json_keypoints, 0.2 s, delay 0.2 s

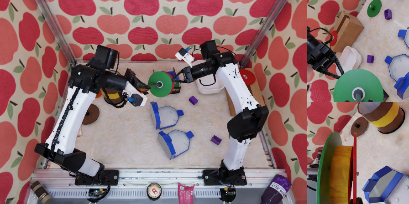R 366 -54 310, -2 87 -50, 64 -37 -67, 2. L 248 68 399, 11 -84 -53, -52 41 -75, 20. Camera -141 50 963, 51 -1 -86, 0 -100 1
{"right": {"points": [368.5, -158.6, 369.6, 359.3, -50.3, 317.6, 373.6, -58.6, 302.5]}, "left": {"points": [235.3, 168.8, 463.5, 238.1, 76.4, 384.5, 258.7, 60.1, 414.1]}}

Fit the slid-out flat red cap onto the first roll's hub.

{"right": {"points": [367.8, -160.5, 356.4, 356.5, -55.3, 299.0, 368.2, -63.5, 285.1]}, "left": {"points": [228.2, 171.9, 463.6, 230.8, 75.2, 391.8, 242.0, 66.9, 406.2]}}
